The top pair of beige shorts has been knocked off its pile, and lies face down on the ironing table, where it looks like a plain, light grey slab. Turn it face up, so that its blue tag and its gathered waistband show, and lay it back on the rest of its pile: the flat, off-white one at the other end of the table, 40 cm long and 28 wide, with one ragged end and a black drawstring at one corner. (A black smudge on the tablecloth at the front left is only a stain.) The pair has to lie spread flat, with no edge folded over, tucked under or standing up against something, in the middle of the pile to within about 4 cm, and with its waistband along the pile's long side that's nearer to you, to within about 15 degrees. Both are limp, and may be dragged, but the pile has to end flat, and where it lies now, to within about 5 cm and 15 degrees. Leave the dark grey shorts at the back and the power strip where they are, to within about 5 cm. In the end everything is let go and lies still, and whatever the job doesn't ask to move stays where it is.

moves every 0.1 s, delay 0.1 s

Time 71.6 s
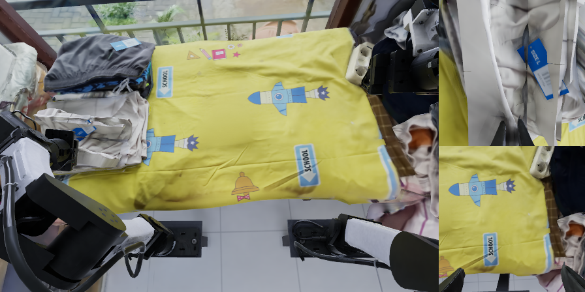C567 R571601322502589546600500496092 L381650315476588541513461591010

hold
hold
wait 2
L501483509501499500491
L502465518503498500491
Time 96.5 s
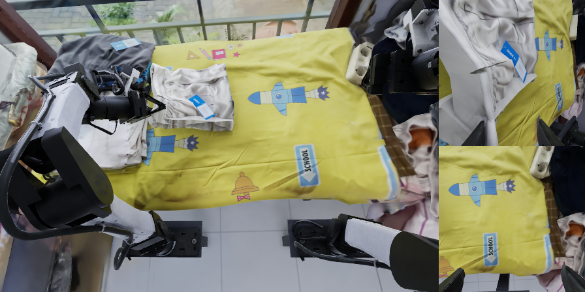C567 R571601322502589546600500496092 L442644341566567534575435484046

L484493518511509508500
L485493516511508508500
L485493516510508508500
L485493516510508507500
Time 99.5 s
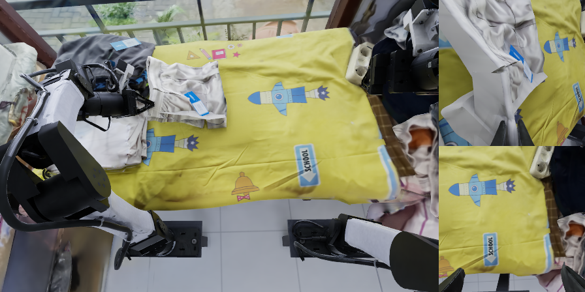C567 R571601322502589546600500496092 L436645344559569541580445478009

L510506471490474499491
L511507471490473499491
L510509471490472499491
L511511471489472499491
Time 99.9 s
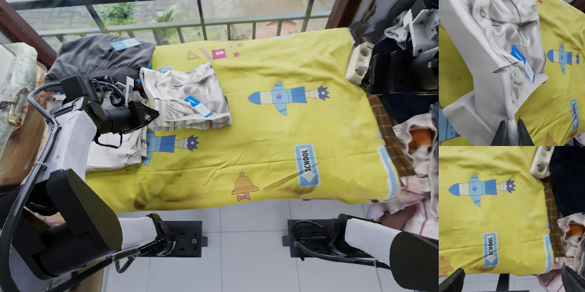C567 R571601322502589546600500496092 L441645336549571551583444499009

L511513471489471499491
L514514471489471499491
L515513471490471498491
L514512473491471498491
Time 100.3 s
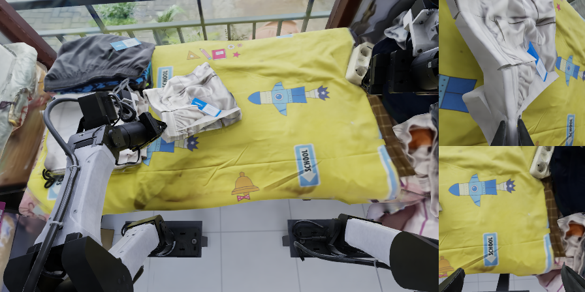C567 R571601322502589546600500496092 L446647327534575557580445524009

L513513474492470499491
L512512473492469499491
L510511473493468500491
L508511472493467500491
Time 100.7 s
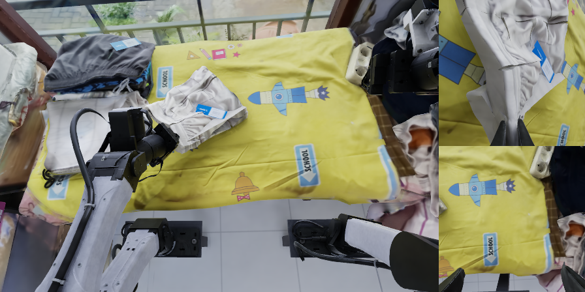C567 R571601322502589546600500496092 L455649318522579558573447544010

L507512473493466501491
L498509483496472501491
L497507489498472502491
L499506492499475502491
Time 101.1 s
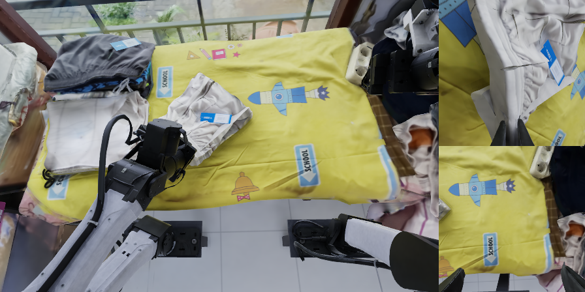C567 R571601322502589546600500496092 L463652309510583554560451563009

L501504493500475503491
L497500499502478502491
L497495506504481502491
L497493510505484502491
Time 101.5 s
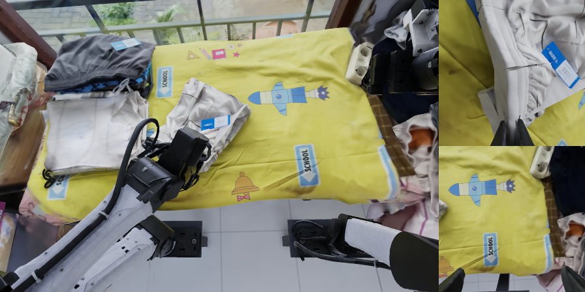C567 R571601322502589546600500496092 L466656305502587550552457573009

L497492512505486502491
L497494511505488503491
L498493511505489503491
L498494511505489503491
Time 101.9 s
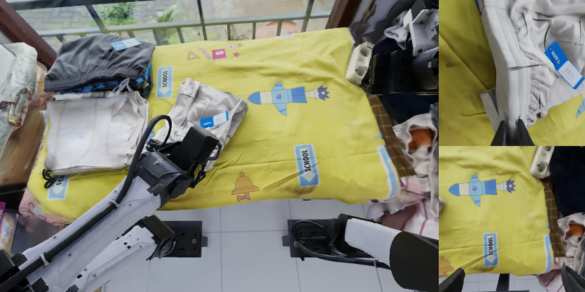C567 R571601322502589546600500496092 L468656306497587548545458579009

L498493512506490503491
L495492510506491503491
L494491510506493503491
L493491510506494503491
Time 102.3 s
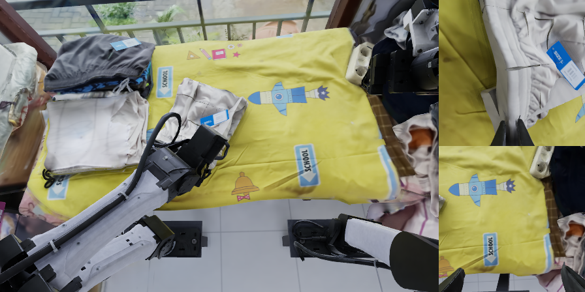C567 R571601322502589546600500496092 L470657307495588548542458580009

L492492509506495503491
L492492508506495504491
L493492508506495504491
L493492507505496503491
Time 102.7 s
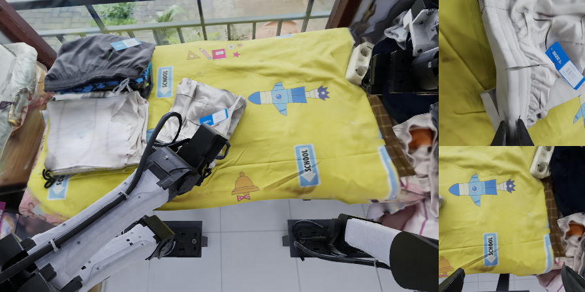C567 R571601322502589546600500496092 L470656308494587550541457581009

L494495505504497503491
L496498502502498502491
L497499501
hold
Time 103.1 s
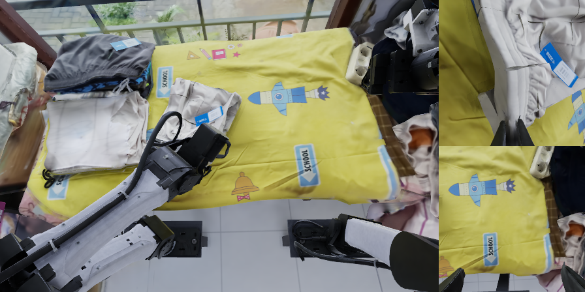C567 R571601322502589546600500496092 L468655309490585552539455580009

hold
hold
hold
L499508495503501498491
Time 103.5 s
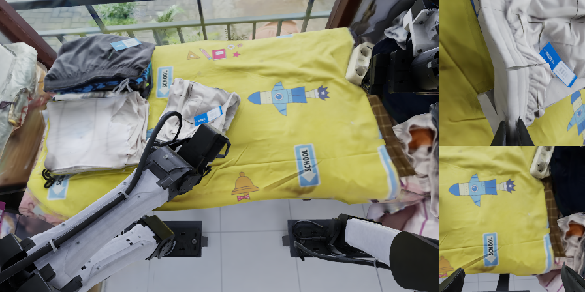C567 R571601322502589546600500496092 L468655310490584553539455580009

L498515491506501496491
L494524487508500496491
L491531485507500497491
L492531487506500498491
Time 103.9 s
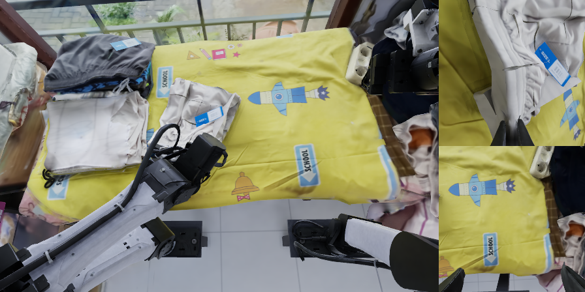C567 R571601322502589546600500496092 L468657309495579561536445575009

L492530489504500499491
L492524490501500501521
L492518491499500502521
L494514492498501502515
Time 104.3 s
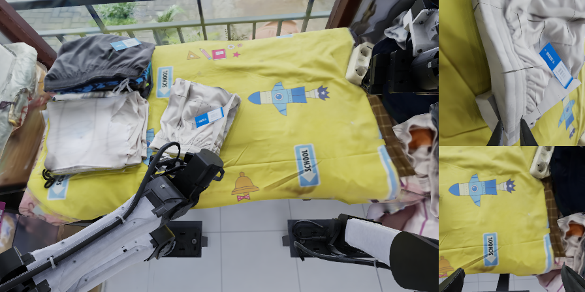C567 R571601322502589546600500496092 L467663308496575567534438571021

L497512493497502501500
L499512493497503501500
L499513492496503500500
L500505489497503500506
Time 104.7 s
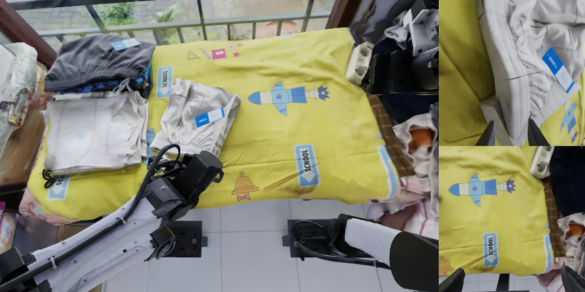C567 R571601322502589546600500496092 L466664307494574567534439571029

L502496486497503500506
L503483479498508499507
L505470477500512498505
L509469489503509495500
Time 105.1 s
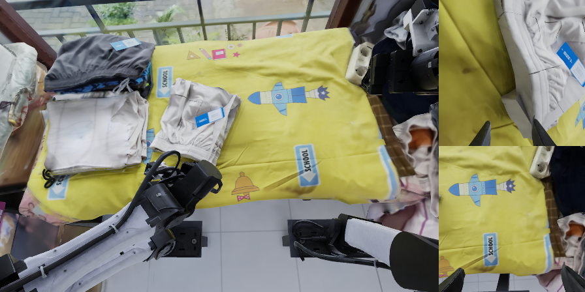C567 R571601322502589546600500496092 L464664300496577563541444572038

L511478499503505495500
L506491501
L505493500
L504493500
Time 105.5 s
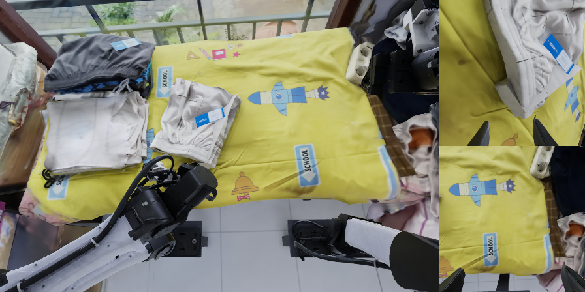C567 R571601322502589546600500496092 L466659298502575566542440568039

L504493501
L504494501
L503496501
L502499500
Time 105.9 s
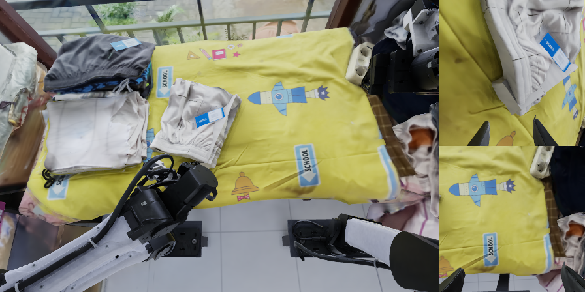C567 R571601322502589546600500496092 L466657298503575566542439567039

hold
hold
hold
hold
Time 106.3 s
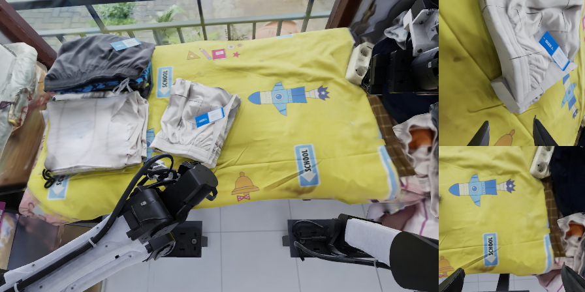C567 R571601322502589546600500496092 L467657298504575566542439567039

hold
hold
L492482510501507501500
L485464519503515502500
L480457526505523503500
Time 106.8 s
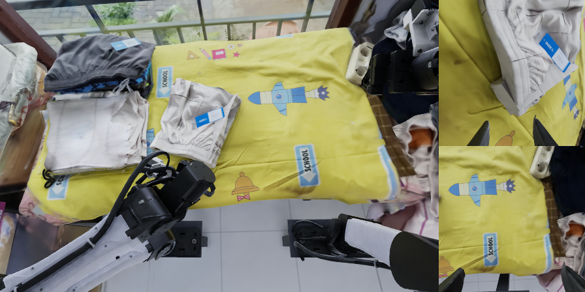C567 R571601322502589546600500496092 L463652302504575566542439567039

L483462525505531506500
L485479524503536508506
L489486524504539506506
L498494517504534504500
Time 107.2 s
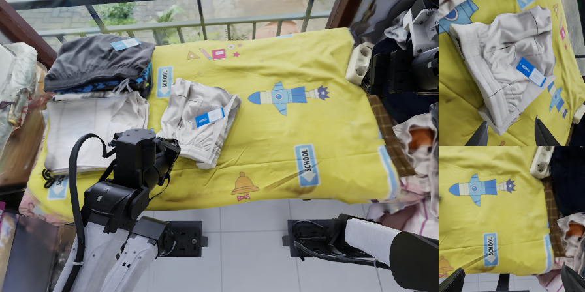C567 R571601322502589546600500496092 L451643312510574566555440558045

L499494517506534502500
L492490521508531501500
L488489522508526501500
L487489523509528502500
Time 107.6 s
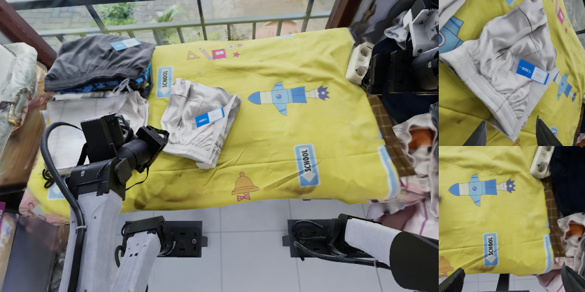C567 R571601322502589546600500496092 L446643317523575562567442545045

L484489525510528502500
L486489522510524502500
L486491523511525502500
L482491526511526503500
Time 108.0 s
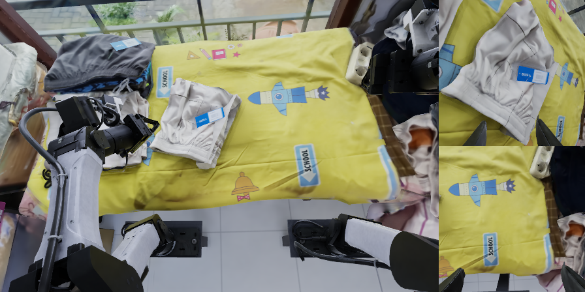C567 R571601322502589546600500496092 L439642325536574557576441528045

L486493520510520502500
L487499521511520503500
L485504523510521502500
L484506522508518501500
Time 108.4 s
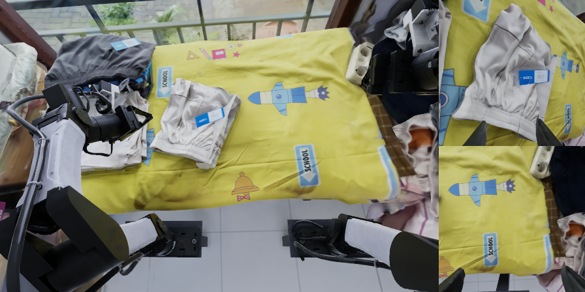C567 R571601322502589546600500496092 L432643333547572551581442507045

L485513521508517501500
L485515522509516502500
L483520525509516502500
L487526524507514501505
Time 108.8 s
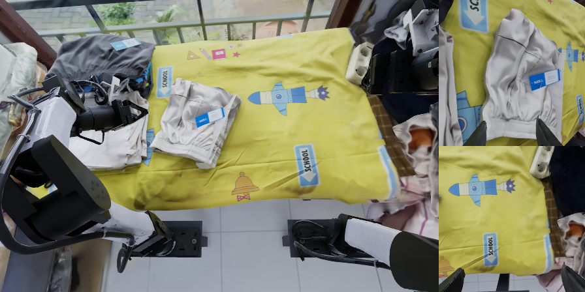C567 R571601322502589546600500496092 L427649340553572546582444493045

L491527523507511500505
L494524521506509499500
L497516517505507499500
L504512514505504499500
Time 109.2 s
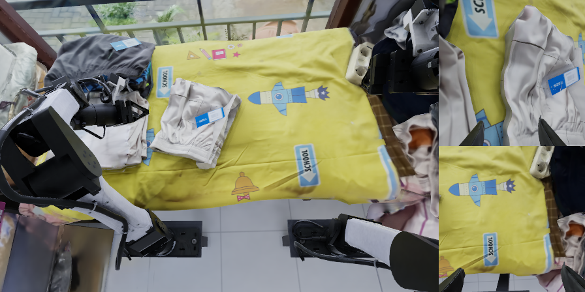C567 R571601322502589546600500496092 L423660347557571541582445482049

L509509511505502499500
L514509507503501497500
L516513501499500495500
L515515497497499494500
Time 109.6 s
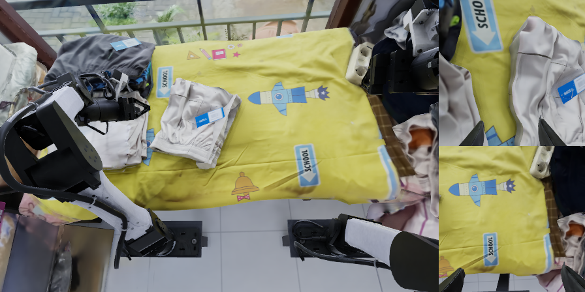C567 R571601322502589546600500496092 L423661352555571544583450475049

L514515496496499494500
L514514496496499494500
L513514496497499494500
L513514496497498495500
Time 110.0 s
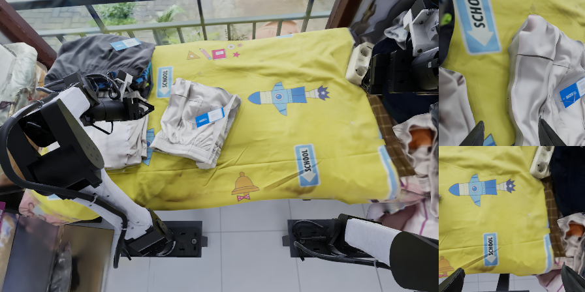C567 R571601322502589546600500496092 L426664353556570544583450475049

L512512495496498495500
L511509493496499494500
L508508493496499495500
L507508493497499495500
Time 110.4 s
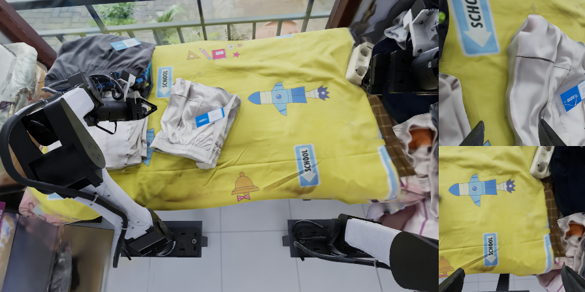C567 R571601322502589546600500496092 L427665354556570544583449476049

L507508493497499495500
L507507493497499495500
L506506495498499496500
L504503497
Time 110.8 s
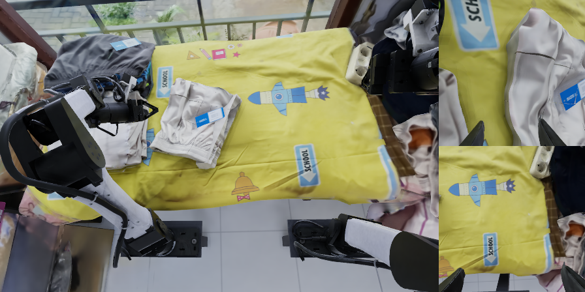C567 R571601322502589546600500496092 L428667352557570543582446478049

L502501499
hold
hold
hold
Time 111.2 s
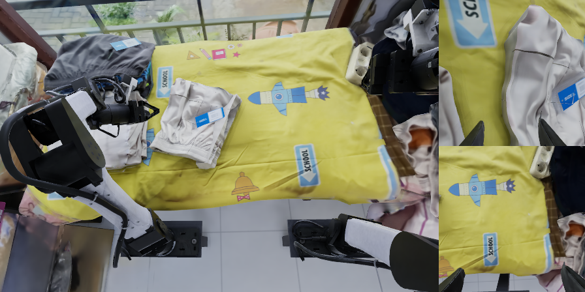C567 R571601322502589546600500496092 L429667352558569543581445478049

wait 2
L505503508
L510506517
L515510521
L514509523
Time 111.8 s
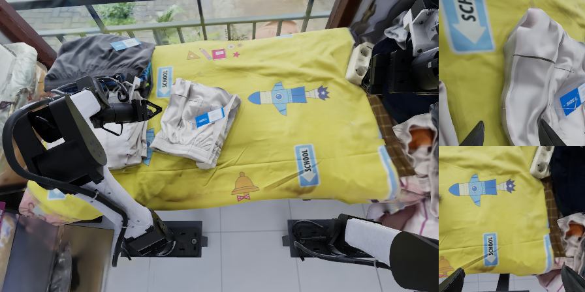C567 R571601322502589546600500496092 L431669355559568543580445477049

L507504519
L503502518500498502494
L502501517501498502494
L502502517502499503500
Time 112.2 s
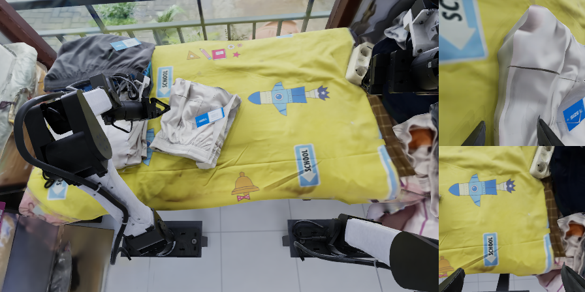C567 R571601322502589546600500496092 L436673358561568541579443478046

L502503515501499503500
L502504513501499503500
L502505513501499503500
L503507511500500503500
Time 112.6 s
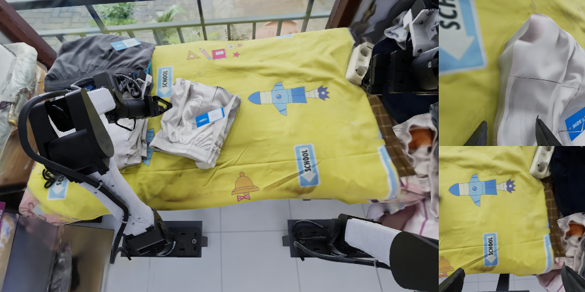C567 R571601322502589546600500496092 L438674361560567543579443478044

L504509510499500503500
L504509510500500504500
L504508509500500504460
L502507506499500504460
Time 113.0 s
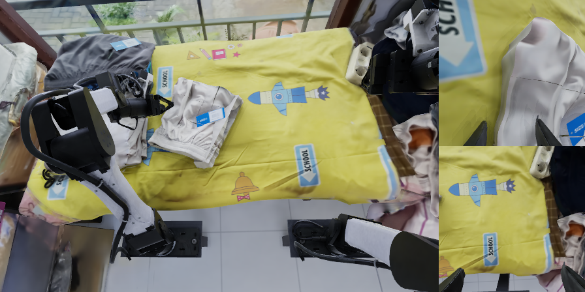C567 R571601322502589546600500496092 L439674362562565544577441477033

L495511506498499508479
L494512505497499508480
L494512505498499508481
L494512504498499508481
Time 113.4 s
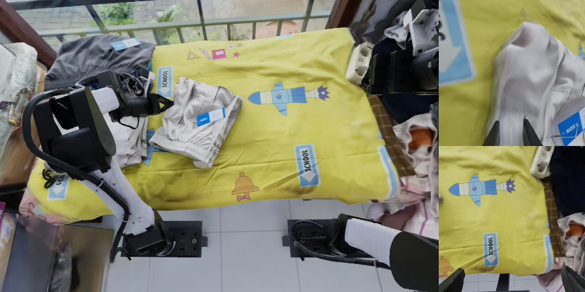C567 R571601322502589546600500496092 L441673363564563544576440476020

L494512504498499508490
L494512504498499508490
L494512504498499508490
L494512504498499508490
L494512504498499508490
L494512504498499508490
L494512504498499508490
L494512504498499508490
L494512504498499508490
L494512504498499508490
L494512504498499508490
L494512504498499508490
L494512504498499508490
L496503503498499510490
L499494502499498511490
L499486502501500517490
L498478501503501522490
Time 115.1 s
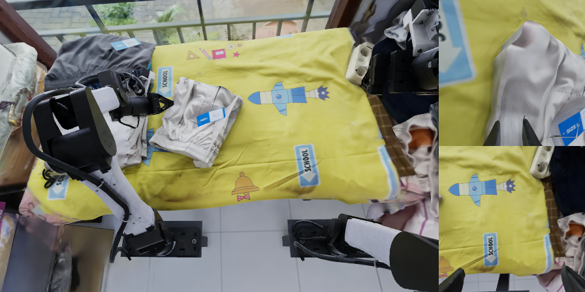C567 R571601322502589546600500496092 L441672363560567543579444476019

L497472501506502525490
L497467501508503526490
L500463499509503527484
L502460497510502527485
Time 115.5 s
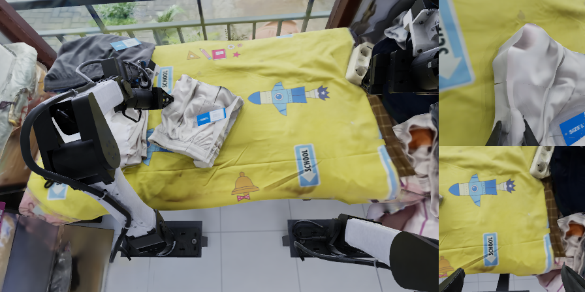C567 R571601322502589546600500496092 L442667364547576544588461472016

L498468496508500520485
L495477497506499512490
L492486497503499506490
L493488497502499504490
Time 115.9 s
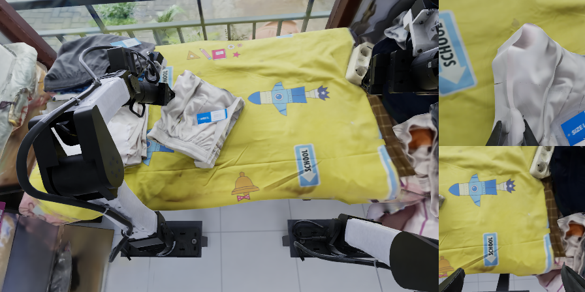C567 R571601322502589546600500496092 L444661363535581547592479469016

L494487498503500503490
L494486499503500503490
L496486500504500502490
L497489500503500502490
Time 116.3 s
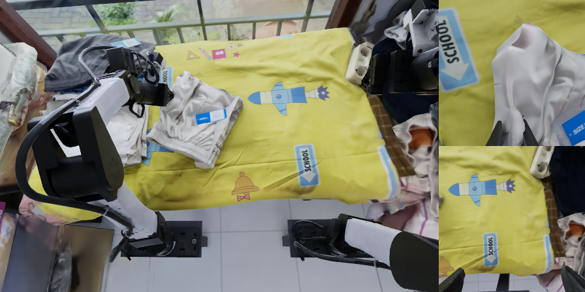C567 R571601322502589546600500496092 L443660363533582547593481469016

L498494500
L498499500
hold
hold
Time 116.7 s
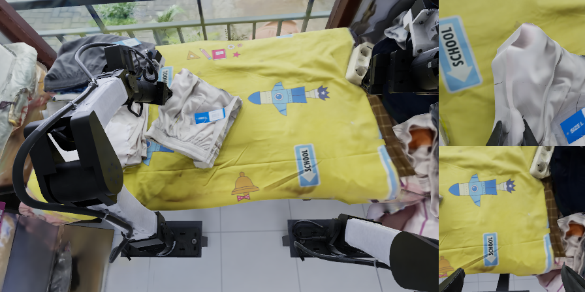C567 R571601322502589546600500496092 L443658363532581549593483468015

hold
L504483499501499503490
L509466499503498507490
L504450499505495509490
L500440503508493510490
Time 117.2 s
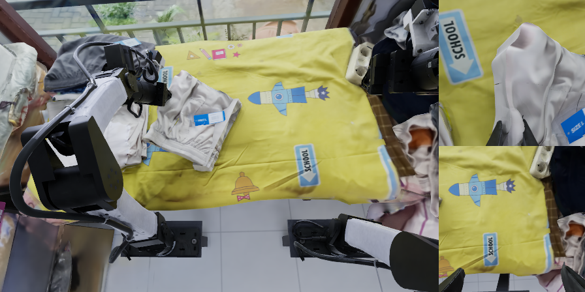C567 R571601322502589546600500496092 L443654360528584547594486470015

L480445499507488508490
L465453495505485506490
L457464492504484504490
L455470492504484502490
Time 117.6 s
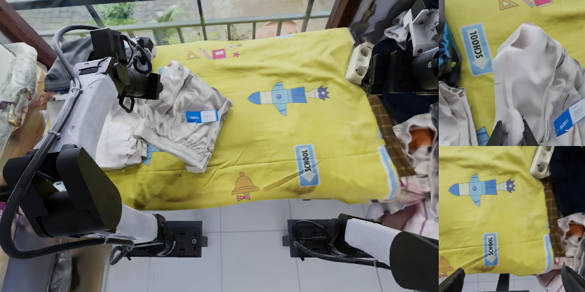C567 R571601322502589546600500496092 L439640356517584552597495478015

L461474493504486501490
L462477493503488500490
L461478493503489500490
L461479493504490500490
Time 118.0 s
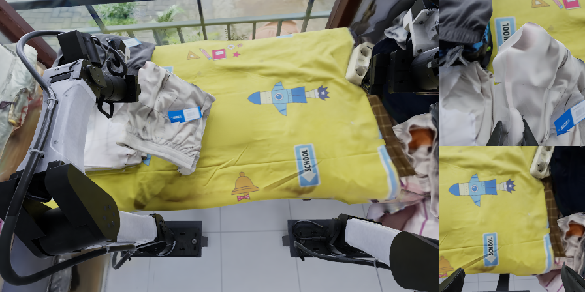C567 R571601322502589546600500496092 L425635350507584553600496493015

L461480495505493501490
L461481497505495501490
L461483499504496500490
L460486501504497500490
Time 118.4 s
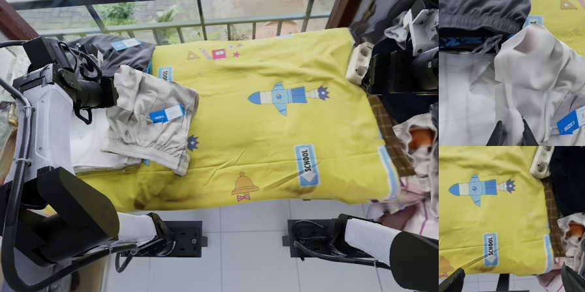C567 R571601322502589546600500496092 L409631345499584554600497505015

L462490504503498499490
L466496506
L477500507
L482499509502502498490
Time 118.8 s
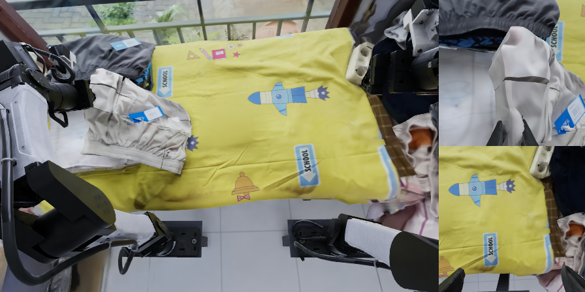C567 R571601322502589546600500496092 L397630343496584555599498510015

L483497510503502499490
L481496510503501499490
L482497509
L485497509
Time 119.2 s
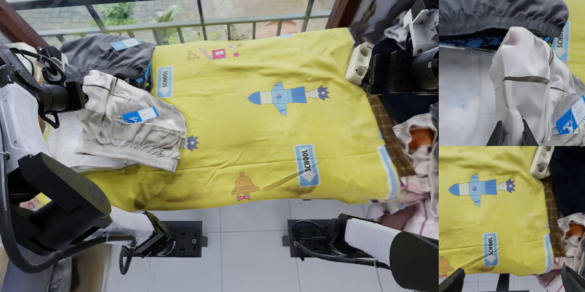C567 R571601322502589546600500496092 L392629343496583555599498510015

L487497509502500499490
L488497510
L488497509
L487498509
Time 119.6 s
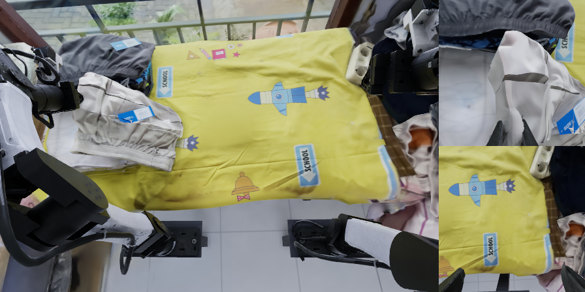C567 R571601322502589546600500496092 L389629343496583555599498511015

L489498509
L492498509
L495498509
L496498509502500498490
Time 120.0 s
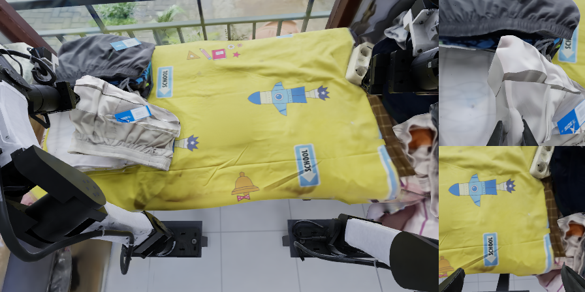C567 R571601322502589546600500496092 L388629343496583555599498511014

L496498509
L496498509
L497499507
L499499505
